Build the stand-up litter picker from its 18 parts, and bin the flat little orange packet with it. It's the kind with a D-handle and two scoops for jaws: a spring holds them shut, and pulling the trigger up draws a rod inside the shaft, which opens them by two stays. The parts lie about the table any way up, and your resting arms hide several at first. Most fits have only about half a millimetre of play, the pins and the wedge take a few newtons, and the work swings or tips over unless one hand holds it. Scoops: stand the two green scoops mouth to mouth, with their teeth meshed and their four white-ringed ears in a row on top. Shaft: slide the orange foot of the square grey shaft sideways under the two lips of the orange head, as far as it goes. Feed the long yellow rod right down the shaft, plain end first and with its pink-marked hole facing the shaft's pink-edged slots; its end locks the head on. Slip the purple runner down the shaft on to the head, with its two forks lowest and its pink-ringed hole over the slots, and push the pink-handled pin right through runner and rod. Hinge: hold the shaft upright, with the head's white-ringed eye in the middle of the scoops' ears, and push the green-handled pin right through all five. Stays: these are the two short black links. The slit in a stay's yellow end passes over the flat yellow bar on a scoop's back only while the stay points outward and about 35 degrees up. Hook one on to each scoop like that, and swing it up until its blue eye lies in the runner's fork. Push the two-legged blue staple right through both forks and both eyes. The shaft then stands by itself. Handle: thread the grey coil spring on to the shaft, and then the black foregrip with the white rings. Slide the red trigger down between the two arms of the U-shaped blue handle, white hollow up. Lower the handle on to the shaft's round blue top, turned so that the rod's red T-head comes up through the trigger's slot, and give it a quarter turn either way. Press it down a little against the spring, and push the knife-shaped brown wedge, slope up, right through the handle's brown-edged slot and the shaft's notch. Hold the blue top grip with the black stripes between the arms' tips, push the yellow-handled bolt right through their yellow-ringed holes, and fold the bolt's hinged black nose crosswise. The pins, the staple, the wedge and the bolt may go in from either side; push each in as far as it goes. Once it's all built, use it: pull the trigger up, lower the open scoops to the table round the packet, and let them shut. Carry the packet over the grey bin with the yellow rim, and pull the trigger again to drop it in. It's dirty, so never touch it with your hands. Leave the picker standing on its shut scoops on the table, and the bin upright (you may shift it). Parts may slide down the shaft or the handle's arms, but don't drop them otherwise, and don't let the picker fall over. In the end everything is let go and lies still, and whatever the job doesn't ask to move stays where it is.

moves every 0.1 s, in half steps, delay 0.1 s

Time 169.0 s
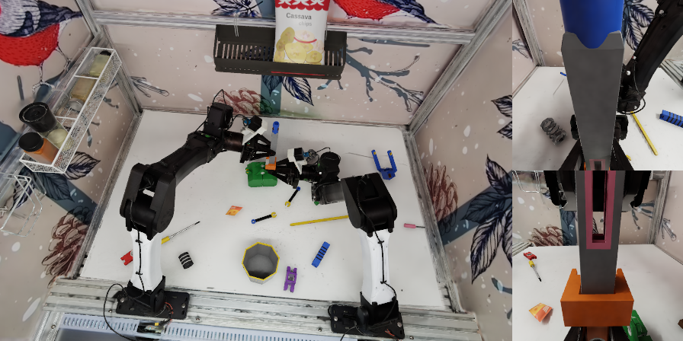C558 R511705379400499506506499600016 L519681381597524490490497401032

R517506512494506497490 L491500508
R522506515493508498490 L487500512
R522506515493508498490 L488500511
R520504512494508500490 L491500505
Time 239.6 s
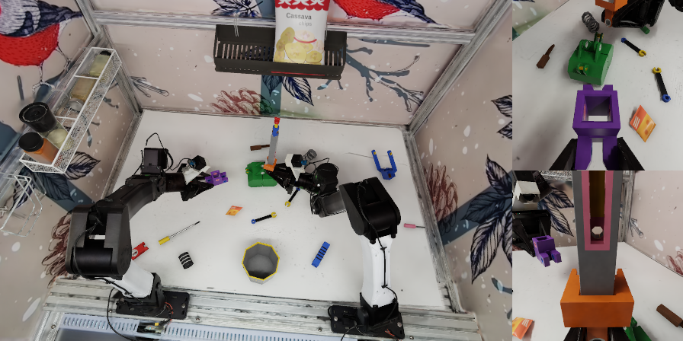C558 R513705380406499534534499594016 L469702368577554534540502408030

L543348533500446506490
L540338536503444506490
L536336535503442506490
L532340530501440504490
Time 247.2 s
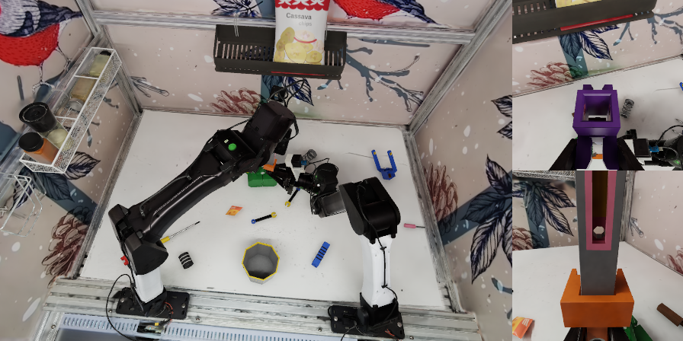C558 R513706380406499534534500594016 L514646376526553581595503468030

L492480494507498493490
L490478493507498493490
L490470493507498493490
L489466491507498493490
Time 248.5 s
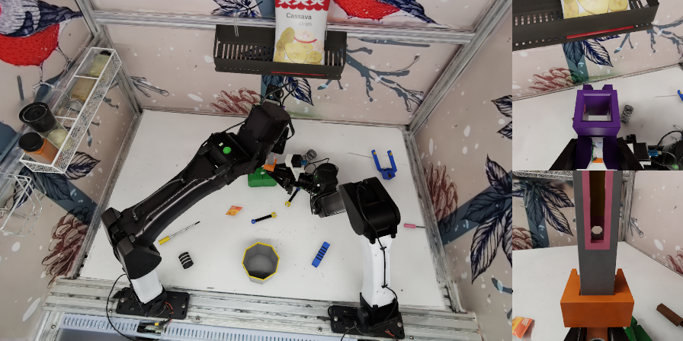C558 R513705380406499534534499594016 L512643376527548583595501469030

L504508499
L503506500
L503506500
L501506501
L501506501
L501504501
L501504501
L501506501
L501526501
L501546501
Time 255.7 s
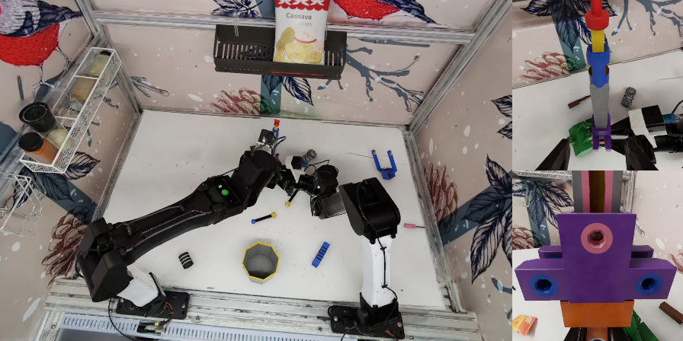C558 R513706379406500534534500594016 L509670366529543585594505465045

L504452507529498478500
L505440514525498476500
L504446518520496481500
L501464518516496485500
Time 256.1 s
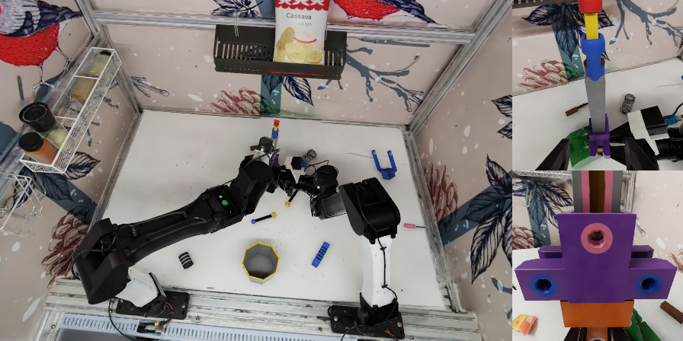C558 R513706379406500534534500594016 L511668367533533589593502464045

L500478517514498489500
L498486518511496492500
L497490517507496493500
L498488513506496494500
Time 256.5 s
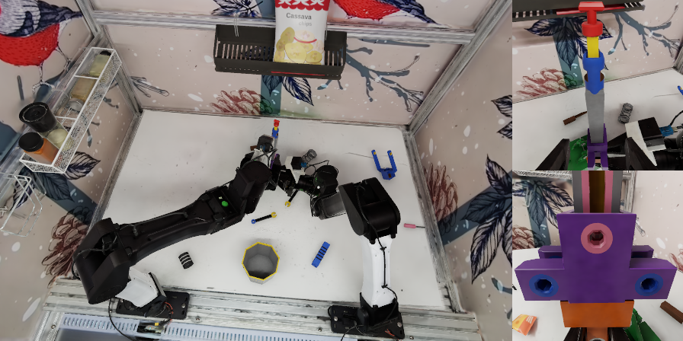C558 R513706379406500534534500594016 L511666368534528590593501464045

L498490510504498496500
L498490510504498496500
L497492508504498496500
L497494508
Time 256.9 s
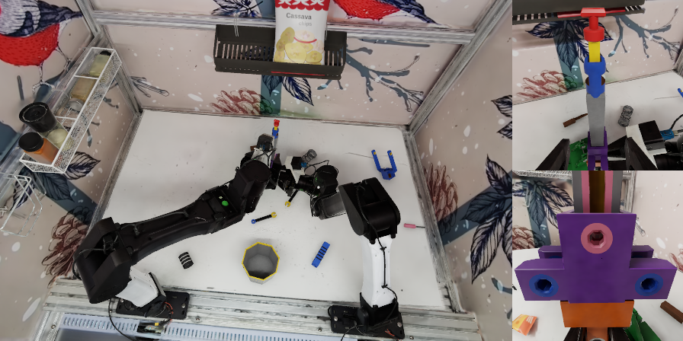C558 R513706379406500534534500594016 L511665369534527590594501465045

L499498504
hold
hold
hold
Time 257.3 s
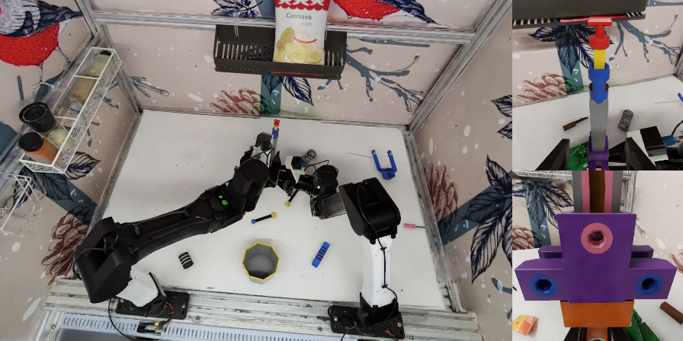C558 R513706379406499534534500594016 L511665370534525591594500465045

hold
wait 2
L505504514
L512506527499498501500
L514504526
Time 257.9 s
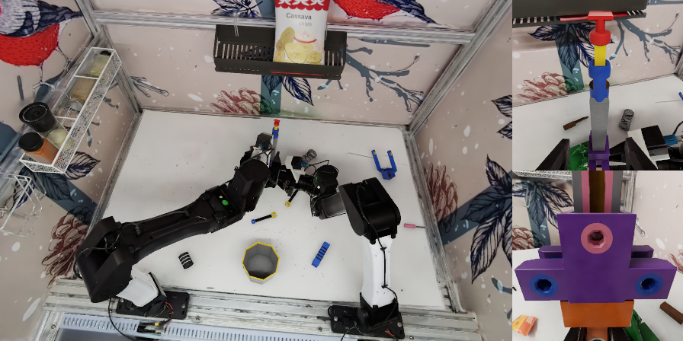C558 R513706379406499534534500594016 L511667371532527591594501466045

L518490527
L518478524
L518474527503502494500
L514478520503502494500
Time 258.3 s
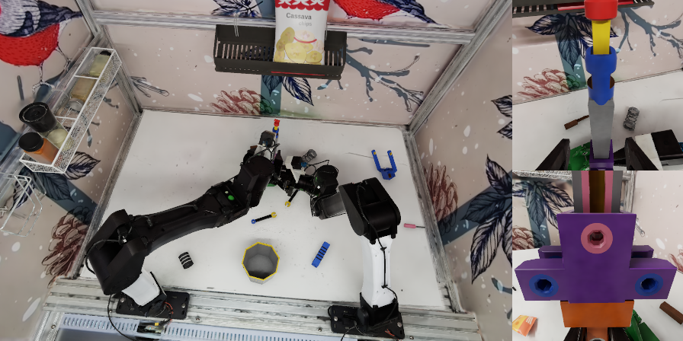C558 R513706379406499534534500594016 L513670375531528591594502467045

L514478514503502494500
L514478514503502494500
L515476519503502494500
L515476522503502494500
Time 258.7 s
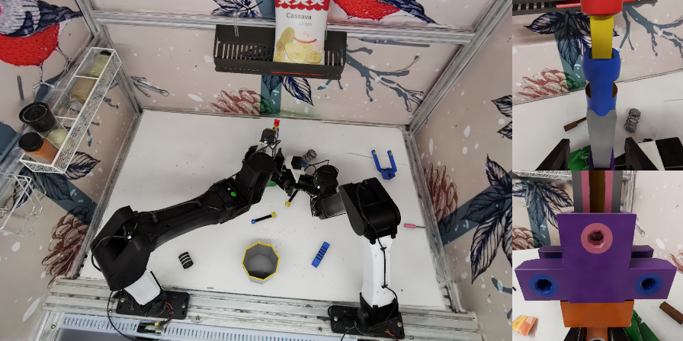C558 R513706379406499534534500594016 L513671377530529591595502468045

L514478520503504494500
L514476514504504493500
L514476509506504494500
L513474504506502494500
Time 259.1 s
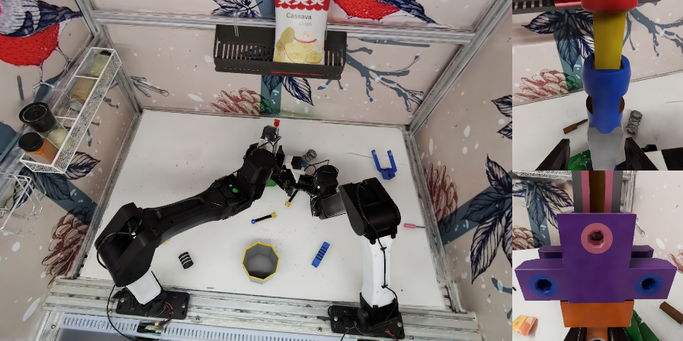C558 R513706379406499534534500594016 L514671380531529591594502467045

L511472503503502494500
L511474503503502494500
L510474502503502494500
L507482502
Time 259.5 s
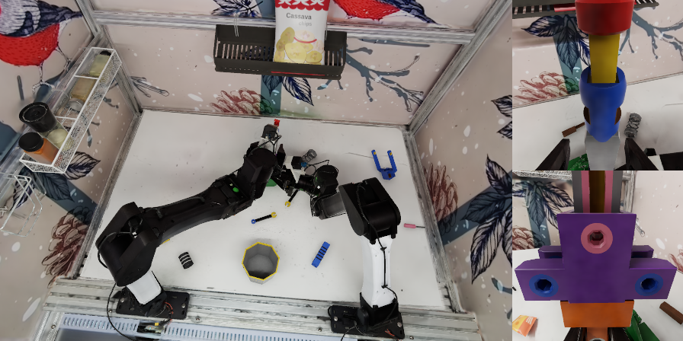C558 R513706379406499534534500594016 L515669380531527591594501467045

L506492500
L504496499
hold
L501504499
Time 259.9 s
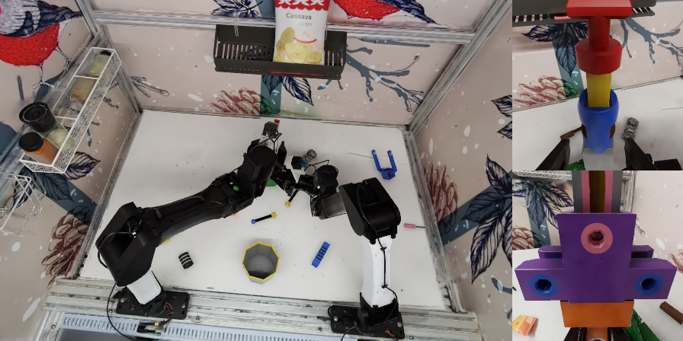C558 R513706379406500534534500594016 L515667380532526591594500467045

L501504499
L500504500
hold
hold
hold
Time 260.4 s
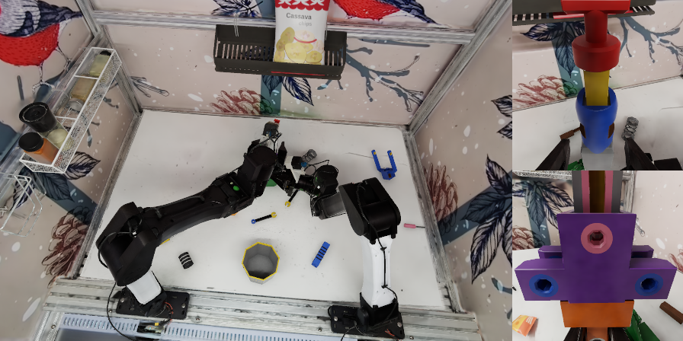C558 R513706379406500534534500594016 L515668380532527591594501466045

hold
hold
L500500500500500500460
L500500500500500500460
L500500500500500500476
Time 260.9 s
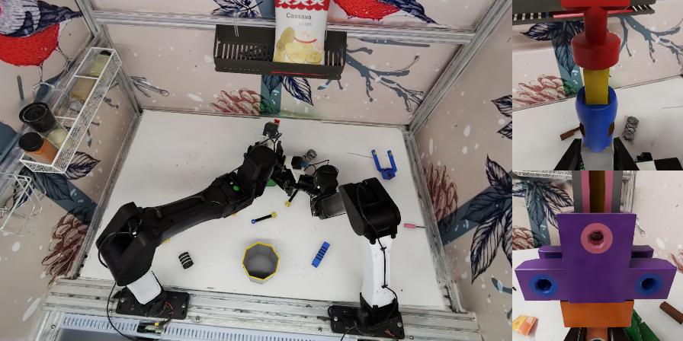C558 R513706379406500534534500594016 L515668380532527591594501466018

L499500499500500500483
L499500499500500500483
L500500500500500500483
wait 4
R500500500500500500519
R500500500500500500519
R500500500500500500516
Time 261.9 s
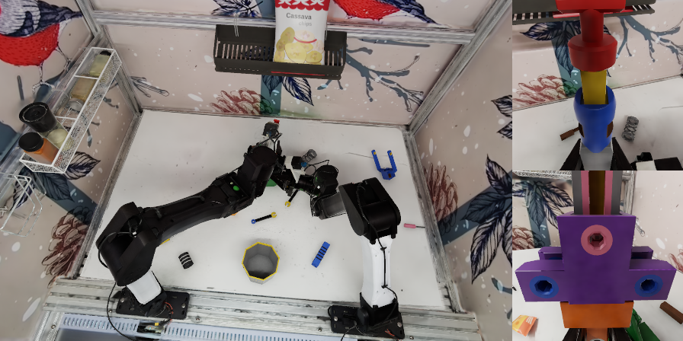C558 R513706379406499534534500594033 L515669380532528590594501466018

L500492500
R500504500 L500488500
R500504500 L500488500
R500504500 L500490500
R500504500 L500490500
R500504500 L500490500
R500504500 L500490500
R500504500 L500490500
L500492500
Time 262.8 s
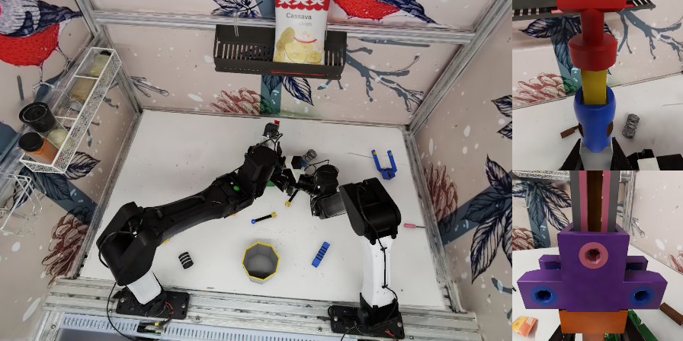C558 R513705379406499534534500594033 L515669380532528590594501466018

R500504500 L500492500
L499494501
L497496500
L497496500
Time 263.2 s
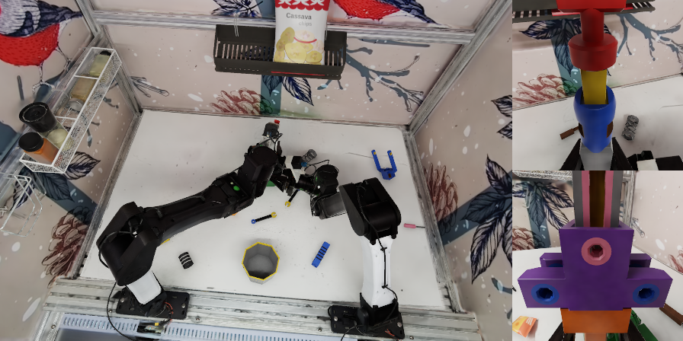C558 R513705379406499534534500594033 L515669380532527591594501466018

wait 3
R529504489 L499474499
R557504479 L499452499
R553504480 L499452499
R557492481499512499495 L497446503501514499490
R550480480500522500495 L493454504500528503490
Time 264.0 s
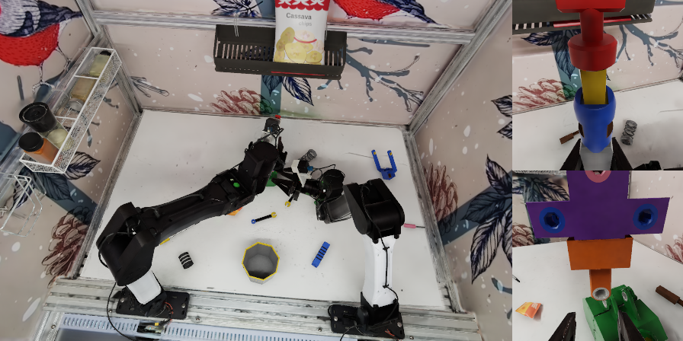C558 R521709377407502538538503593032 L516662381534525591594499465018

R540482475494534500500 L491470508499542504490
R533486488494544500500 L494476508500552506490
R530492499493552498500 L503486503501560504490
R527494502492554500500 L511496495501564507490
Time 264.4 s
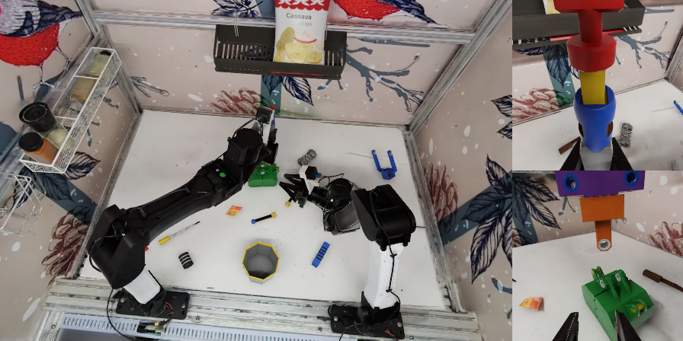C558 R526710371415506553553508584029 L512658385549526584587499450018

R530494502490556498500 L516500490501568507490
R535492505490558498500 L517500486503570506490
R538494505490560498500 L516500488501570504490
R538500505487560498500 L517500489503570503490
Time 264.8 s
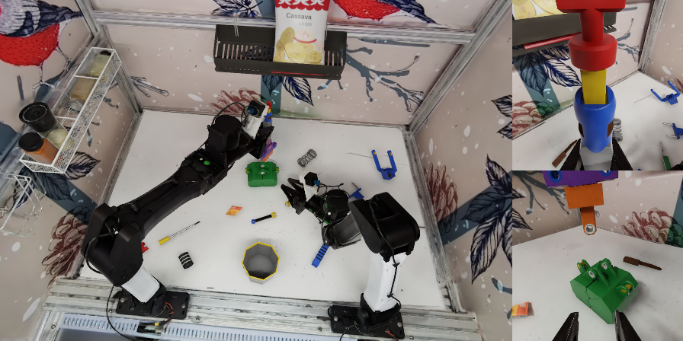C558 R528710369431511572572511568029 L511657387569526567570500428018

R541508502484562498500 L520508492501570504490
R545512501482562498500 L519522490498570507490
R547514500482564498500 L516528488497570508490
R550516500482564498500 L510526485496570507490
